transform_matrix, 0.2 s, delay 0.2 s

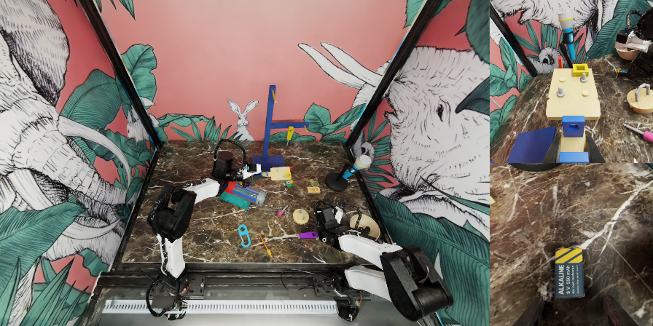R 248 -331 20, 55 -43 -71, -60 -80 2, 54. L 388 -24 185, 12 -98 -17, -94 -6 -35, 20. Camera -106 52 886, 62 0 -78, 0 -100 0
right matrix: 0.581 -0.595 0.555 0.248 -0.412 -0.803 -0.430 -0.331 0.701 0.021 -0.712 0.020; gripper: 0.054
left matrix: -0.330 -0.936 0.123 0.388 -0.204 -0.056 -0.977 -0.024 0.922 -0.348 -0.173 0.185; gripper: 0.020

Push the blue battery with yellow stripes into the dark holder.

right matrix: 0.595 -0.566 0.571 0.260 -0.401 -0.824 -0.400 -0.333 0.697 0.009 -0.717 0.012
left matrix: -0.329 -0.937 0.121 0.387 -0.204 -0.055 -0.977 -0.024 0.922 -0.346 -0.173 0.184; gripper: 0.000
